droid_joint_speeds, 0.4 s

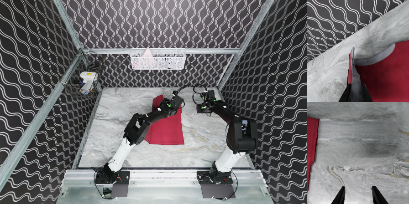R joints 1 102 73 -32 1 1, 436 -296 98, 48 -1 -88, 0 -100 1, 38. L joints -45 136 113 -24 -48 -1, 499 -27 128, 85 20 -49, -12 -83 -54, 12. Camera -120 58 895, 62 0 -78, 0 -100 0

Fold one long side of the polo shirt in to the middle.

[0.00, 0.00, 0.00, 0.00, 0.00, 0.00, 0.58, -0.13, 0.48, 0.48, -0.15, -0.15, 0.02, 1.00]
